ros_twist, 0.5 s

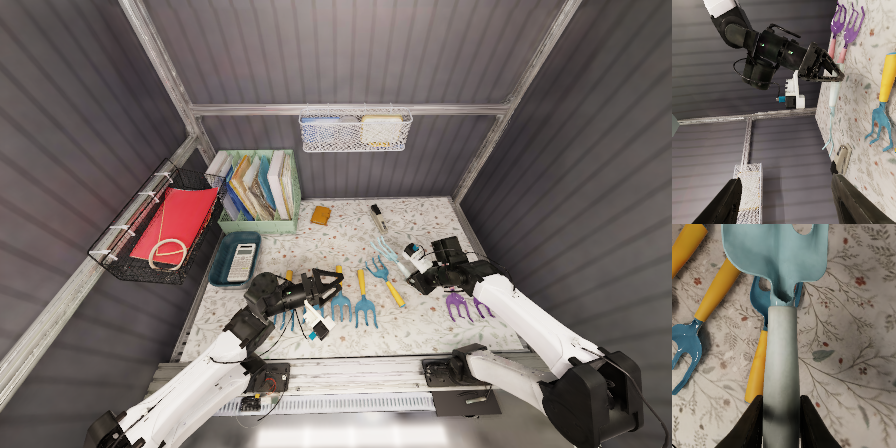R 255 -204 111, 34 33 -88, 56 -82 -9, 24. L 184 55 257, 30 -95 -5, 2 6 -100, 67. Camera -50 59 796, 63 -1 -78, -2 -100 -1

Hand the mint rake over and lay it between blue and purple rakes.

right_twist: {linear: {x: -0.070, y: 0.197, z: 0.133}, angular: {x: 1.41, y: 0.37, z: -0.22}}
right_gripper: {position: 0.004}
left_twist: {linear: {x: 0.000, y: 0.000, z: 0.000}, angular: {x: 0.00, y: 0.00, z: 0.00}}
left_gripper: {position: 0.068}
